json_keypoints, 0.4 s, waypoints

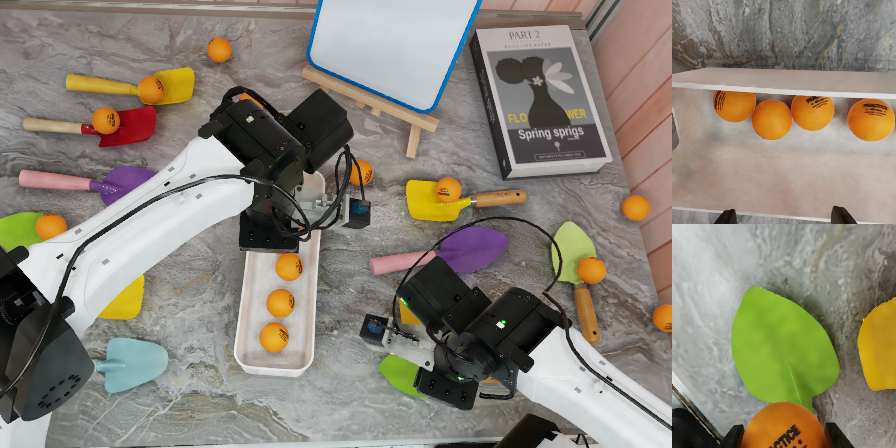R 124 -205 69, 4 2 -100, 93 -36 2, 39. L 295 2 133, 10 -5 -99, -99 7 -11, 50. Camera -4 0 856, 38 -10 -92, -4 -100 9
{"right": {"points": [119.4, -208.2, 189.3, 96.4, -194.7, 68.7, 150.9, -216.1, 70.1]}, "left": {"points": [283.3, 8.0, 251.8, 261.0, 4.0, 128.9, 330.0, -0.6, 136.2]}}

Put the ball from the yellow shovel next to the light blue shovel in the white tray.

{"right": {"points": [135.0, -120.3, 262.5, 108.3, -115.5, 142.4, 161.6, -127.8, 142.5]}, "left": {"points": [369.8, 105.8, 268.3, 356.8, 82.1, 146.4, 424.3, 92.5, 156.7]}}
